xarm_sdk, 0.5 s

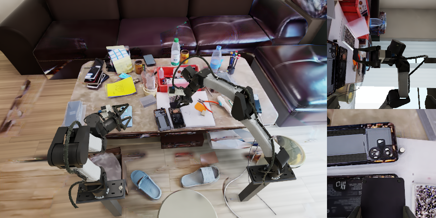R 424 -5 83, -4 57 -82, 100 7 1, 46. L 311 263 177, 64 -77 -1, 2 1 100, 92. Camera -296 152 901, 64 -7 -76, -10 -99 0
right.set_servo_cartesian([423.7, -4.5, 82.9, 179.6, -35.1, 94.5])
right.set_gripper_position(418)
left.set_servo_cartesian([311.0, 263.0, 177.2, 90.5, 1.1, 40.0])
left.set_gripper_position(843)

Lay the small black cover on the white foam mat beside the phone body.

right.set_servo_cartesian([404.3, -24.8, 79.4, 179.7, -34.7, 93.5])
right.set_gripper_position(5)
left.set_servo_cartesian([311.1, 263.0, 177.2, 90.6, 1.2, 40.0])
left.set_gripper_position(850)
